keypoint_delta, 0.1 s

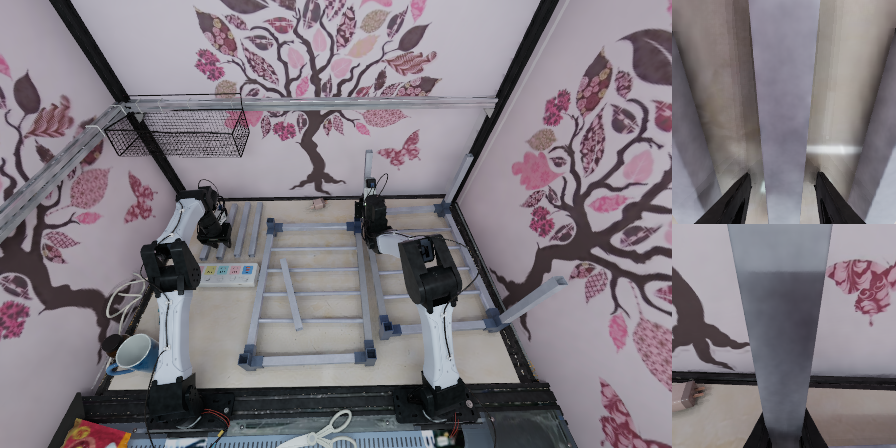R 106 654 681, -5 18 98, 100 -2 6, 20. L -432 784 555, 1 100 1, 100 -1 4, 49. Camera 798, -1 77 64, 100 1 0

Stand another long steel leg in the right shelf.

R513511500520486503480488501 L500500500504500500495500500
